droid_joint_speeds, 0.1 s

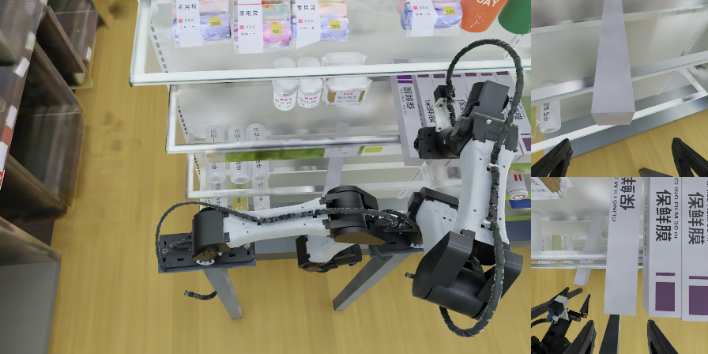R joints -26 40 33 -57 -13 -21, 170 -272 371, 48 1 -88, -3 -100 -3, 47. L joints -90 170 55 56 -54 -55, 136 -92 39, 81 -31 -50, -33 -94 3, 90. Camera -256 122 1132, 44 -4 -90, -8 -100 0

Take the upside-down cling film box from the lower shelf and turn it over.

[0.00, 0.00, 0.00, 0.00, 0.00, 0.00, 0.49, 0.06, 0.31, 0.21, 0.52, -0.30, 0.41, 0.00]
